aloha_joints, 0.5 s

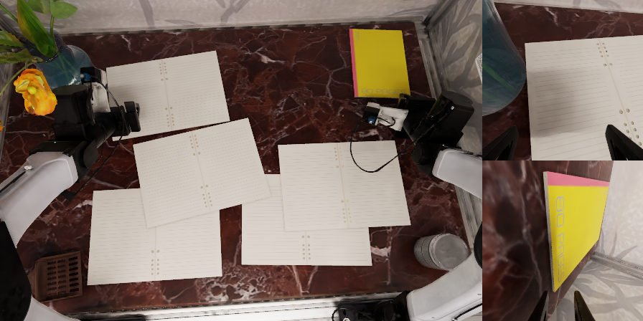R joints -17 116 56 23 -7 -97, 488 -427 38, 80 -11 -58, 58 -6 81, 27. L joints -3 112 65 2 4 -6, 496 266 60, 70 -11 -71, -3 -99 12, 89. Camera 154 8 758, 27 -3 -96, -6 -100 2
[-0.044, 1.953, 1.127, 0.041, 0.064, -0.096, 0.93, -0.291, 2.023, 0.975, 0.403, -0.129, -1.690, 0.28]

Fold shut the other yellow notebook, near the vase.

[-0.044, 1.953, 1.127, 0.039, 0.064, -0.096, 0.94, -0.145, 1.796, 0.953, -0.007, -0.038, -1.199, 0.44]
